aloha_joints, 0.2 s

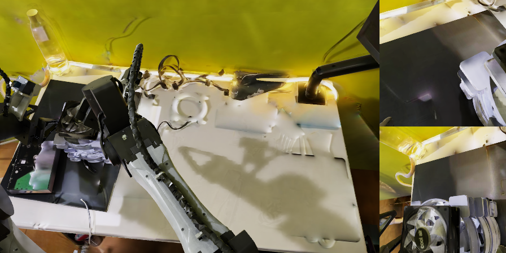R joints 58 142 136 -31 1 53, 354 351 171, 44 67 -60, 26 -73 -63, 88. L joints 60 109 72 -28 46 58, 313 523 100, 77 -10 -63, -14 -99 -1, 79. Camera 71 11 754, 48 21 -85, 41 -91 0
[1.048, 1.895, 1.260, -0.494, 0.802, 1.008, 0.85, 1.018, 2.483, 2.378, -0.543, 0.022, 0.923, 0.94]

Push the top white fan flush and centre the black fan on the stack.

[1.050, 1.895, 1.246, -0.487, 0.825, 0.999, 0.86, 1.018, 2.483, 2.378, -0.543, 0.022, 0.923, 0.94]
